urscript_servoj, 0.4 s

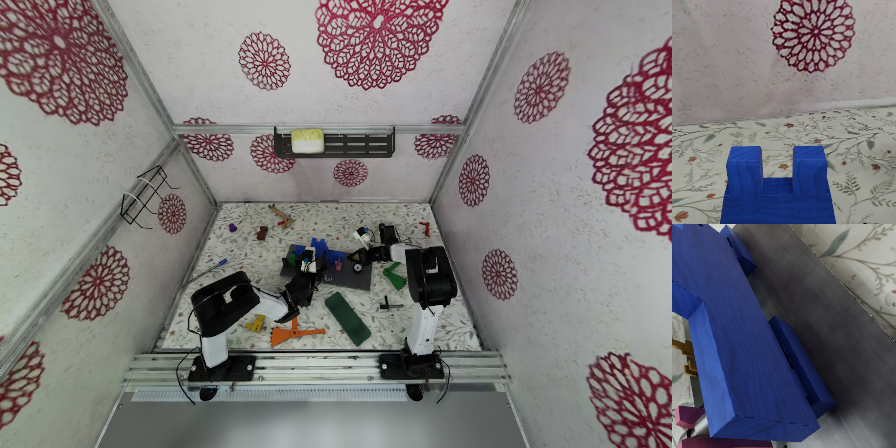R joints 6 111 61 -12 -57 -12, 376 -124 71, 16 86 -49, 62 -47 -63, 0. L joints -55 109 40 71 -46 0, 348 11 156, 98 -19 -1, -19 -98 -1, 61. Camera -118 -61 887, 64 -1 -77, -1 -100 0
servoj([0.1004, 1.9457, 1.0581, -0.2162, -0.9987, -0.2174]) # right
rq_move(255) # right
servoj([-0.9551, 1.9095, 0.6917, 1.2358, -0.7948, 0.0011]) # left
rq_move(75) # left

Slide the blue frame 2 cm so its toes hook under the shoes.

servoj([0.1097, 1.9548, 1.0406, -0.1715, -0.9761, -0.2031]) # right
servoj([-0.9551, 1.9012, 0.6916, 1.2358, -0.7948, 0.0037]) # left
rq_move(78) # left
